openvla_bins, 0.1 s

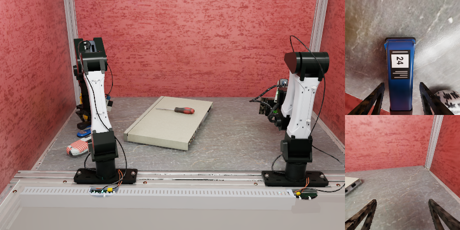R 421 -48 1419, 11 -29 95, 99 8 -9, 95. L -336 46 1458, 1 92 38, 77 24 -59, 63. Camera 651, 0 -92 -40

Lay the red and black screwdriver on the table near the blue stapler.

128 128 128 128 128 128 255 131 112 122 130 139 134 173
